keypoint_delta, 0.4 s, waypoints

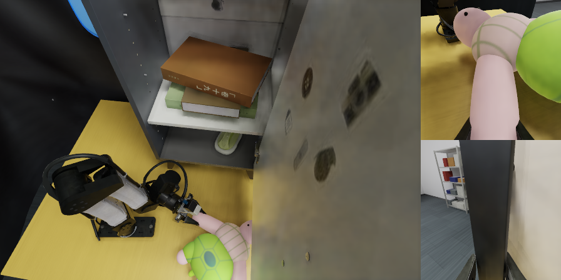R 147 346 16, -90 0 -44, -44 0 90, 28. L -42 792 184, 83 36 -42, -45 0 -89, 34. Camera 834, -1 84 55, 100 2 0

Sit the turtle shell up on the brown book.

R500502497488502527513501477 L499456503522503543490500484
